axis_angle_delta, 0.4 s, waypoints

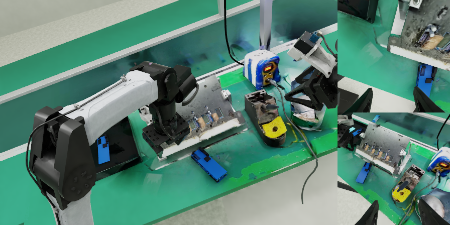R 169 -185 237, 67 47 -58, 57 -82 0, 60. L 237 135 118, 6 15 -99, 33 -94 -13, 60. Camera -216 128 710, 70 -4 -72, -28 -93 -23

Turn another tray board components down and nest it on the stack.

right position: 0.0 0.0 0.0; gripper: 6.0
left position: 8.2 15.1 0.9; rotation: -0.12 -0.70 -0.71 18.6; gripper: 6.0
